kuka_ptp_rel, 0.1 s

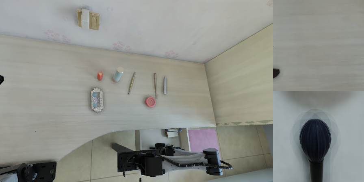R joints -91 165 49 32 1 6, -7 -478 -298, -2 -11 -99, -99 13 1, 43. L joints 12 77 98 -84 7 12, 279 269 309, 47 -2 -88, -4 -100 1, 93. Camera 146 8 705, 27 -32 -91, -4 -95 32

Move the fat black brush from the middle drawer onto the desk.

R: PTP_REL {A1 0.00, A2 1.49, A3 1.56, A4 -0.04, A5 0.00, A6 -0.02}
R: GRIP(41.7)
